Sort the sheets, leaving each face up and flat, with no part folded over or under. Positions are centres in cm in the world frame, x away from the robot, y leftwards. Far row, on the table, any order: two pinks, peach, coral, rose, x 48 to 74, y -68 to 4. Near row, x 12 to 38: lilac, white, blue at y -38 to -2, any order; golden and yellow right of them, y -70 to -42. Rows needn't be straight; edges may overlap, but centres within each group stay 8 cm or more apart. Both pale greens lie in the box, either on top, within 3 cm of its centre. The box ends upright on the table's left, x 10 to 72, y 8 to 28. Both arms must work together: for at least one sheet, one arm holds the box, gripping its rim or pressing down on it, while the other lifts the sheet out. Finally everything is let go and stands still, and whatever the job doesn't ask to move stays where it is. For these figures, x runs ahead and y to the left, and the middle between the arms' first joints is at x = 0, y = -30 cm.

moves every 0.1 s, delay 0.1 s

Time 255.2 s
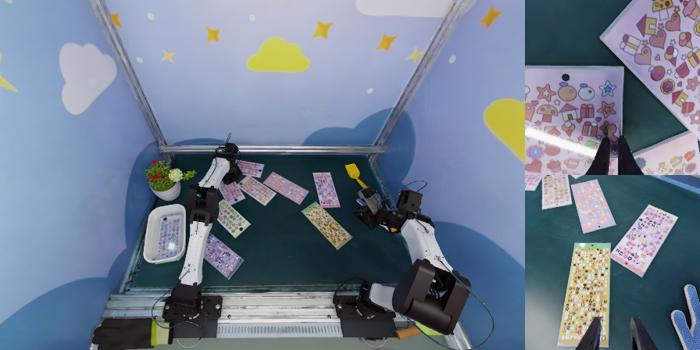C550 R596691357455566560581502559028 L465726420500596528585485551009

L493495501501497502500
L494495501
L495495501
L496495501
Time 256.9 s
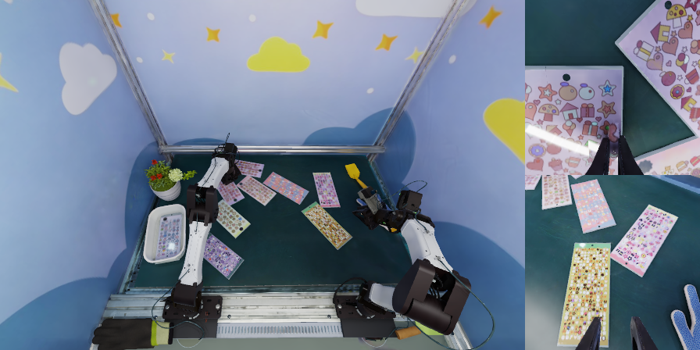C550 R596691357455566560581502559028 L463725419497596527583487554009

L502498501
L502498501
L501498501501501499514
L502498501
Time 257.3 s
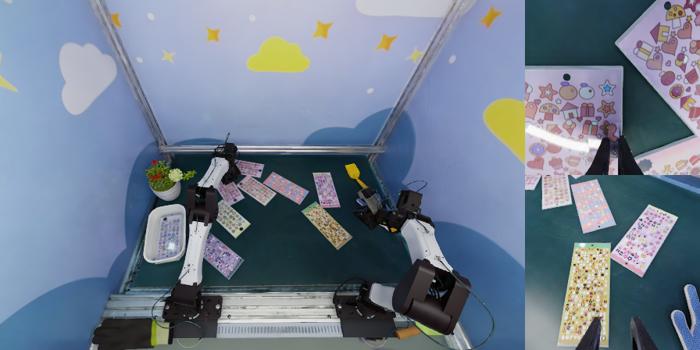C550 R596691357455566560581502559028 L463725419497596527583487554011

L502498501
L502499502500500499495
L502500501500500499504
L502499501500500499505
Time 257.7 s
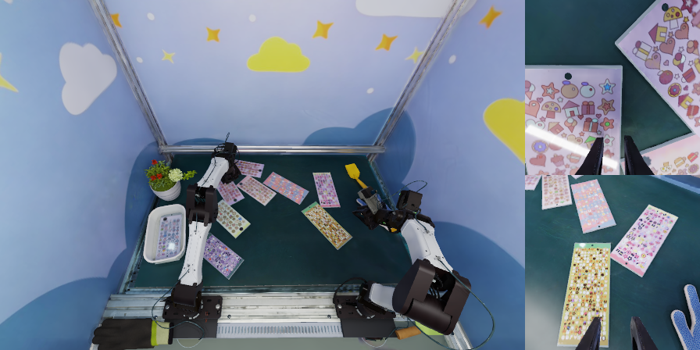C550 R596691357455566560581502559028 L463724419497596528583487554021

L502490497500500499505
L502478493
L494470475498503499500
L487465459496505498500
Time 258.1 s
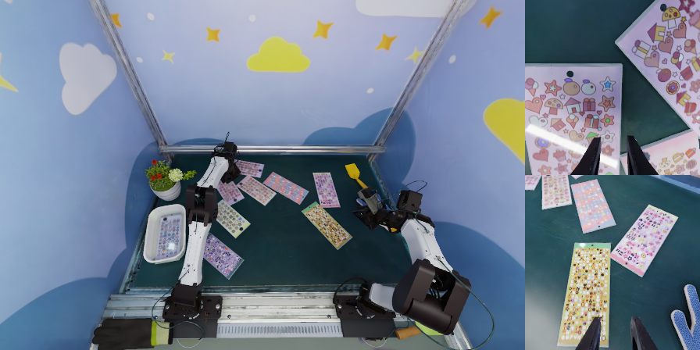C550 R596691357455566560581502559028 L462722418498596527583487554025

L480467445494507497500
L476471445494508496500
L476479444493509495496
L478485442492511495500
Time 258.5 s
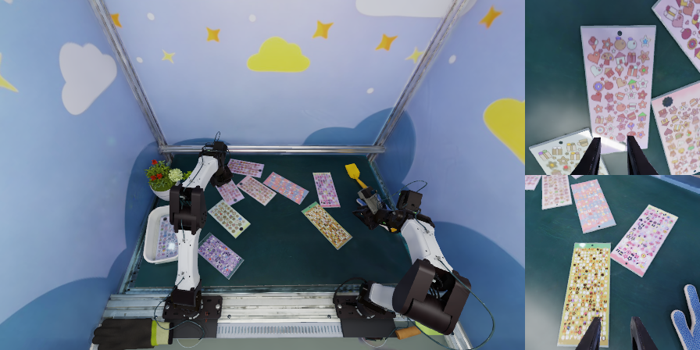C550 R596691357455566560581502559028 L455710400501598521586488550025

L476489441491512495500
L473491440491513496500
L466495442492513497500
L462500442492514497500
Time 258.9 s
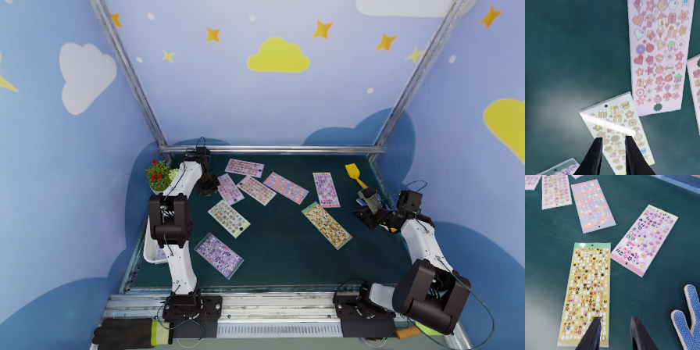C550 R596691357455566560581502559028 L443703381506599515590488542022

L460503443492515498500
L459504444493515498500
L460504444493516498500
L460503443493517497500
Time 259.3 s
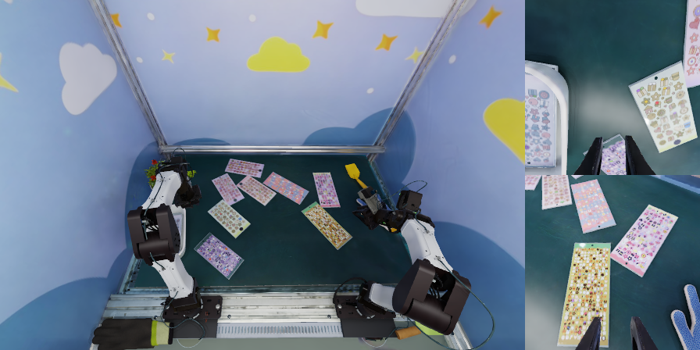C550 R596691357455566560581502559028 L429703366507599510593490536022

L466507450494516497495
L472512456494515497495
L484523470494512497500
L492531481495510497500
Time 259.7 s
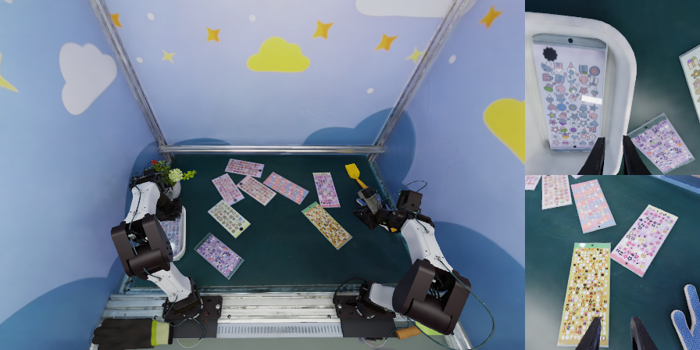C550 R596691357455566560581502559028 L414704350508600505596491526017

L495536491497507497500
L494540496498505498500
L495532499498502498500
L498524500498502498500
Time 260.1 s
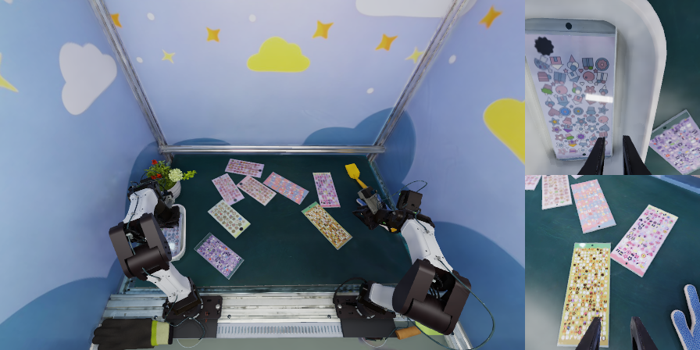C550 R596691357455566560581502559028 L413711348509600503597490521017

L501515501
L502512499498501498500
L503512497497500498500
L504512495496500497500
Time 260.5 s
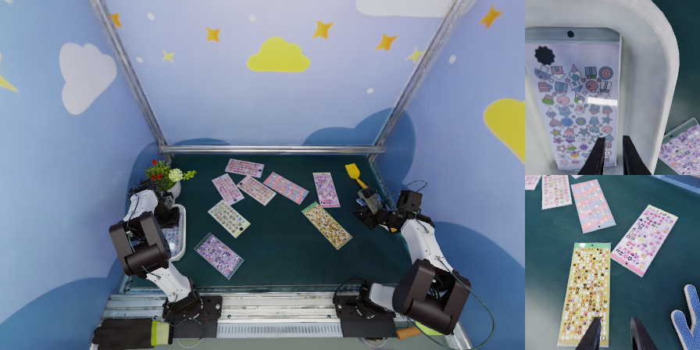C550 R596691357455566560581502559028 L412713349508600505598491519017

L504511495496500497500
L503508497497500498500
L502503498
hold
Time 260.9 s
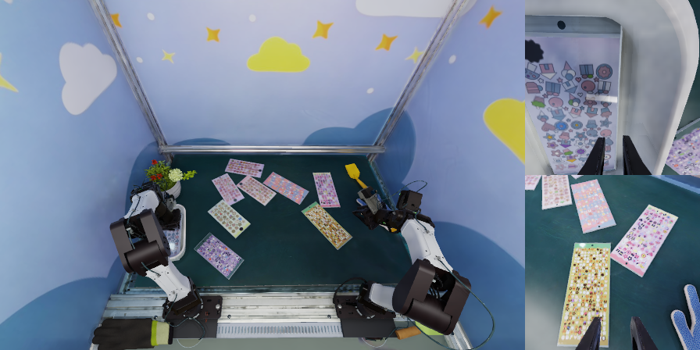C550 R596691357455566560581502559028 L412716348510599501598490520017

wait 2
L501506502499500502500
L501512503499501505500
L500515503499500506500
L499515503499500507500
L496510504499499506500
